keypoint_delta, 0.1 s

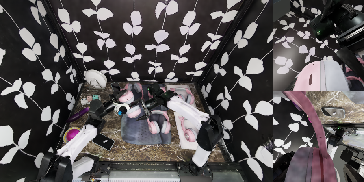R -2 648 365, -85 47 -25, 48 48 -73, 78. L -48 559 428, 80 -11 59, 34 90 -28, 58. Camera 897, 1 77 64, 100 -2 0

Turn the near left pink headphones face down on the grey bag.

R495501492497495508497502501 L500500500487465511513536489
